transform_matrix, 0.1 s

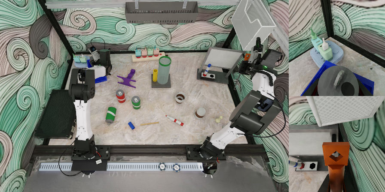R 422 -534 217, 77 -15 -61, -21 -98 -2, 18. L 594 367 90, 65 67 -36, 70 -72 -6, 52. Camera -157 2 876, 51 2 -86, 0 -100 -2
right matrix: 0.597 -0.207 0.775 0.422 -0.140 -0.978 -0.153 -0.534 0.790 -0.017 -0.613 0.217; gripper: 0.018
left matrix: 0.294 0.697 0.654 0.594 0.210 -0.715 0.667 0.367 0.932 -0.059 -0.357 0.090; gripper: 0.052

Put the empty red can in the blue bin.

right matrix: 0.618 -0.198 0.760 0.428 -0.134 -0.980 -0.147 -0.534 0.774 -0.011 -0.633 0.204; gripper: 0.013
left gripper: 0.048
